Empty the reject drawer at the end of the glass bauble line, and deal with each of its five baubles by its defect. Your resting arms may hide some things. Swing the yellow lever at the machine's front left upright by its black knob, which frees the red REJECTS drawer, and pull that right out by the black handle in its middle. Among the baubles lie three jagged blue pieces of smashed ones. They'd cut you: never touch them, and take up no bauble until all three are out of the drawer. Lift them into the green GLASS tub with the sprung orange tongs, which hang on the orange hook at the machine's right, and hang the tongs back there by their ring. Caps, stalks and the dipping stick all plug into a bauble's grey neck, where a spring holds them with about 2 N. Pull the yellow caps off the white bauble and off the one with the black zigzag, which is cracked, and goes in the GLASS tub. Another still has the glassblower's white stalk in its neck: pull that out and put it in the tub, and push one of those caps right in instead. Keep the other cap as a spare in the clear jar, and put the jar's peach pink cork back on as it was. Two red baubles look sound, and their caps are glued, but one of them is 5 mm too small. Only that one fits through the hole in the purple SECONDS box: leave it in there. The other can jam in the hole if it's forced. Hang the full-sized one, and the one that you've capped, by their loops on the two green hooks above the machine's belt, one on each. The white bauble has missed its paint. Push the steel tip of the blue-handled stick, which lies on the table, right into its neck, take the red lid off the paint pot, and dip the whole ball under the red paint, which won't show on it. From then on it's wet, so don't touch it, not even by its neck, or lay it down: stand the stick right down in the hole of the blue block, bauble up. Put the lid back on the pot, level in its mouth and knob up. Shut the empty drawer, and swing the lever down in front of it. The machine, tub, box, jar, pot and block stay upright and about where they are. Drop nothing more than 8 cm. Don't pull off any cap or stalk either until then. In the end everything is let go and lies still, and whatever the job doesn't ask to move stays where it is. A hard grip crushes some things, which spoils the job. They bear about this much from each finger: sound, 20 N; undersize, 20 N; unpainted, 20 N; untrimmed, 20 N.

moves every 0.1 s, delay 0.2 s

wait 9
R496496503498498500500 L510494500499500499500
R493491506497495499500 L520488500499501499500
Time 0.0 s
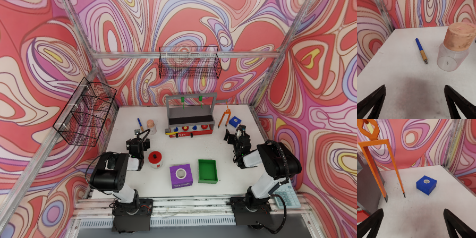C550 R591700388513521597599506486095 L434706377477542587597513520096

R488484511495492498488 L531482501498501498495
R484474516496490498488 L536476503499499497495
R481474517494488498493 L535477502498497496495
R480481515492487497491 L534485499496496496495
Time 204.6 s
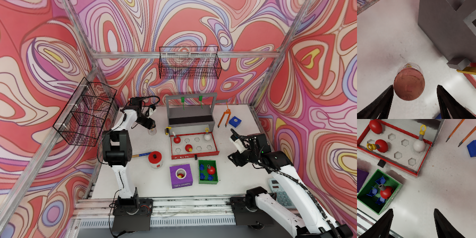C550 R573684336472582550587500550064 L453692399529588537582497443071

L532467462504492494500
L531478472503491494500
L519486483503491496500
L521487489505490496495
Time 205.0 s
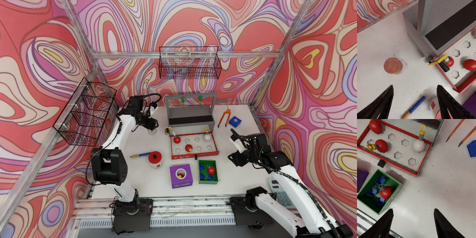C550 R573684336472582550587500550064 L464675384532583545585495448071

L526487493508489496495
L536487492509489495495
L527486496509490495495
L525485501510489494495
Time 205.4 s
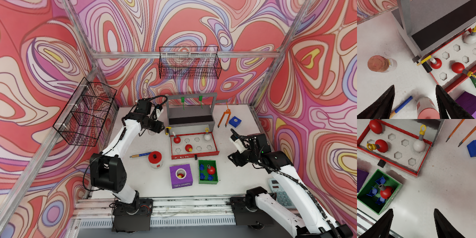C550 R573684336472582550587500550064 L475675378532582547588493452066

L527486503511488494495
L533489501511487494495
L528488501510490494495
L526486503511488494495
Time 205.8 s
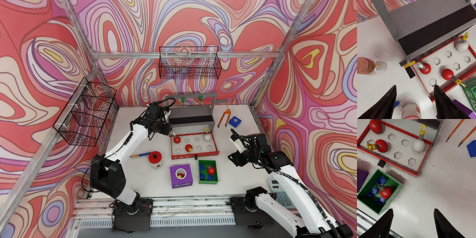C550 R573684336472582550587500550064 L487676376532579552590491457059

L527486504511487493495
L533488503511486493495
L528490502510489494495
L526495506509488494495
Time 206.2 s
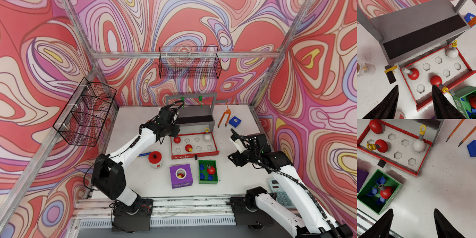C550 R573684336472582550587500550064 L499674373533574558592489462053

L527499508508487495495
L533501507508487494495
L528498506508489495495
L527495512510489493495
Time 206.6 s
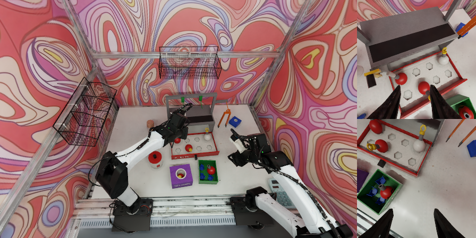C550 R573684336472582550587500550064 L510677372531572563594488468046

L528493517511488492495
L535496520511488492500
L529495516510491493500
L526499518509491493500
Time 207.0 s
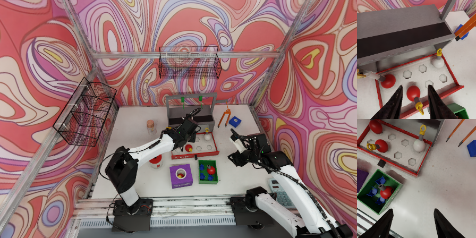C550 R573684336472582550587500550064 L521682372528569567596486474040

L524501522509491493500
L530506525510491493500
L525504520508493494500
L524505519508493494500
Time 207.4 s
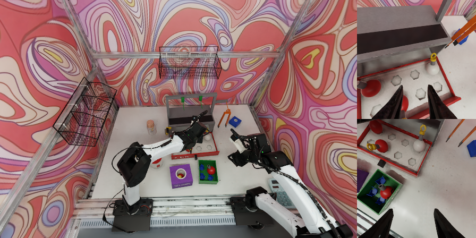C550 R573684336472582550587500550064 L530688376526565571596484478040

L523500520509493493500
L524500521509493493500
L521502518508494494500
L516500516507494495500
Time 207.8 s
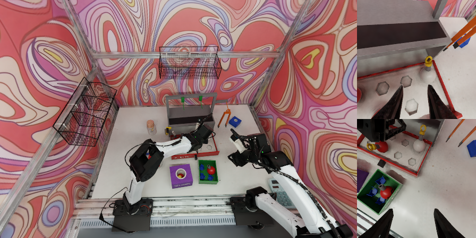C550 R573684336472582550587500550064 L537694379526563573597483481040

L513495515507495495500
L511493514507495496500
L509492512506496496500
L508493511506496497500
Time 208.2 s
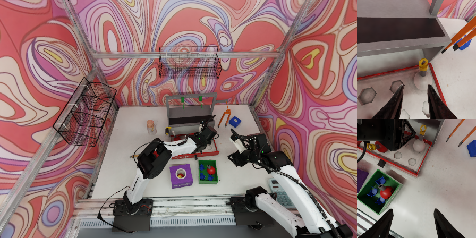C550 R573684336472582550587500550064 L542698381525561575597481483040

L507495510505496497500
L507495510505496497500
L507496510505496497500
L505494509505497498500
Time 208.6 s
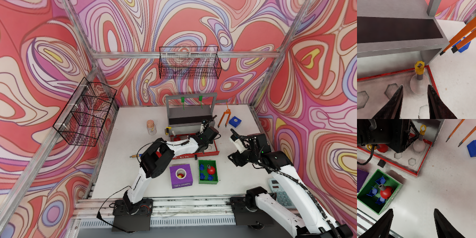C550 R573684336472582550587500550064 L545699383525560576597480484040

L503492508505497498500
L501490507505497498500
L500489507505497498500
L500489507505497498500
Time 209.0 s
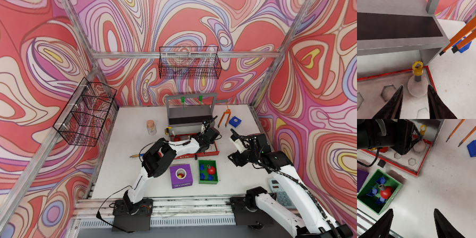C550 R573684336472582550587500550064 L546701383525560576597480484040

L500490507504497498500
L500491506504498498500
L501493504503498499500
L500497503
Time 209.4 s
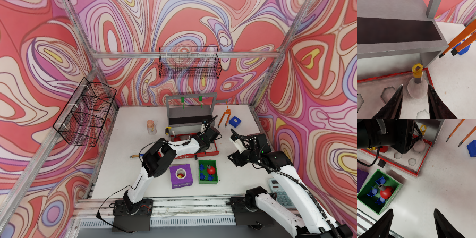C550 R573684336472582550587500550064 L546699384524557578597479486040

hold
hold
L500503499
L500503499
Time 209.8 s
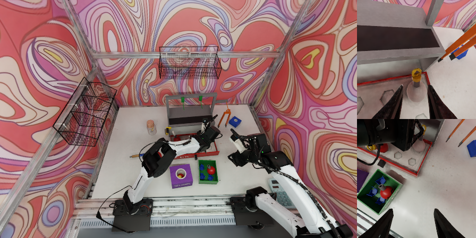C550 R573684336472582550587500550064 L546697385523555580597478487040

L500502499
hold
hold
hold
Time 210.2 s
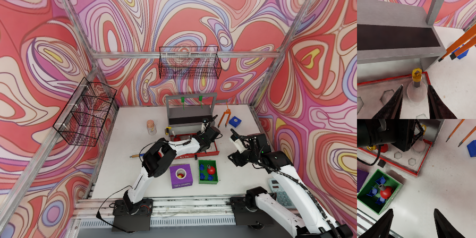C550 R573684336472582550587500550064 L546698385523556580597479487040

L503506505
L505510510
L505510510
L503509511
L503505511
L504503512
